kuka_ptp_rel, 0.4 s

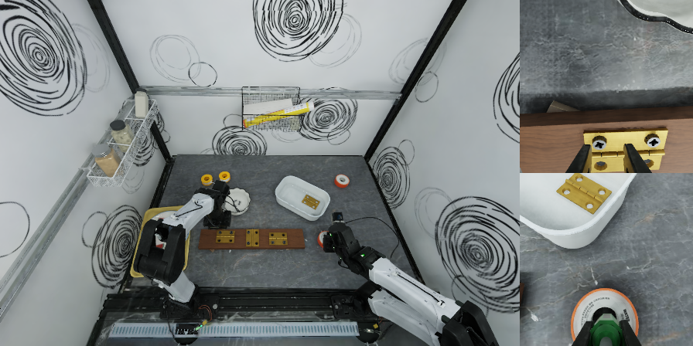R joints 30 51 21 -20 21 23, 242 -232 75, 70 0 -72, 1 -100 1, 21. L joints -16 94 63 -56 1 -15, 279 220 64, 4 -3 -100, -1 -100 3, 26. Camera -122 74 900, 64 -2 -77, 0 -100 2

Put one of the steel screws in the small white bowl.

R: PTP_REL {A1 -0.10, A2 1.19, A3 -1.77, A4 3.03, A5 -0.04, A6 -0.08}
R: GRIP(0.0)
L: PTP_REL {A1 0.01, A2 0.00, A3 0.01, A4 -0.01, A5 0.01, A6 0.39}
L: GRIP(25.8)
